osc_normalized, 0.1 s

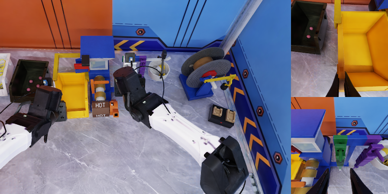R 468 -61 202, 87 4 -50, 5 -100 0, 42. L 400 197 102, 66 2 -75, 5 -100 2, 11. Camera 6 2 847, 50 -16 -85, -9 -99 14

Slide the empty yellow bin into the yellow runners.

[0.000, 0.000, 0.000, 0.000, 0.000, 0.000, 0.10, 0.017, 0.001, 0.000, 0.000, 0.000, 0.000, 1.00]
